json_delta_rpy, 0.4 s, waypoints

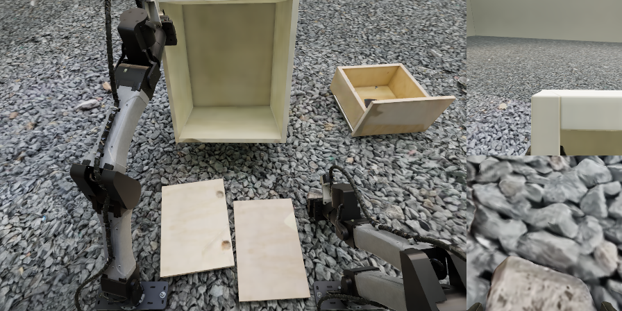R 284 -277 10, 67 7 -74, 8 -100 -3, 77. L 616 210 483, 100 0 8, 0 -100 1, 13. Camera -84 7 828, 57 1 -82, 0 -100 -2

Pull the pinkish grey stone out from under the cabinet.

{"right": {"position": {"x": 3.7, "y": -6.6, "z": 5.6}, "rotation": {"roll": -1.5, "pitch": -1.7, "yaw": -1.3}, "grip": 1.00}, "left": {"position": {"x": 1.1, "y": -0.6, "z": -1.9}, "rotation": {"roll": 0.3, "pitch": 0.3, "yaw": -0.3}, "grip": 0.00}}
